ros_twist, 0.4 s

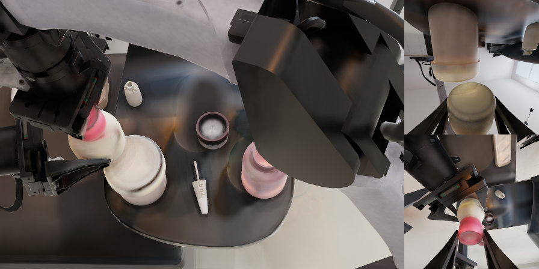R 299 72 795, 1 -2 -100, 81 -59 2, 39. L 299 72 730, -11 -98 -17, 99 -11 -2, 64. Camera -5 9 1328, 40 -9 -91, -32 -95 -5

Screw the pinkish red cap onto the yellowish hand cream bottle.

right_twist: {linear: {x: -0.001, y: 0.000, z: 0.000}, angular: {x: -0.02, y: 0.00, z: -0.53}}
right_gripper: {position: 0.038}
left_twist: {linear: {x: 0.001, y: 0.002, z: -0.001}, angular: {x: 0.00, y: 0.00, z: 0.00}}
left_gripper: {position: 0.024}
